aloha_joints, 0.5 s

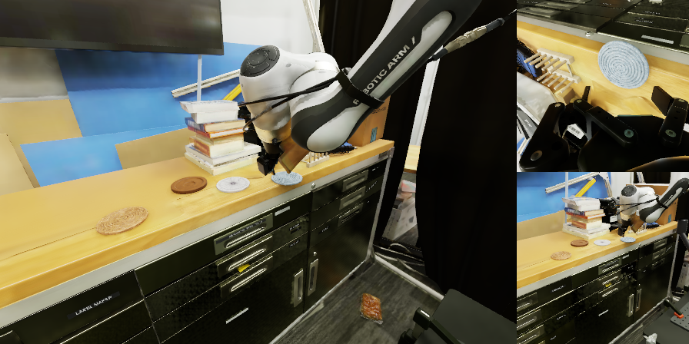R joints -16 3 20 -128 -63 142 46, 613 -41 410, 42 -50 -76, 3 84 -54, 87. Camera 158 338 626, 78 -50 -38, -55 -83 -4
[-0.277, 0.050, 0.348, -2.241, -1.106, 2.473, 0.805, 0.99]

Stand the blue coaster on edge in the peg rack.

[-0.148, 0.060, 0.444, -2.421, -1.549, 2.105, 1.122, 0.99]
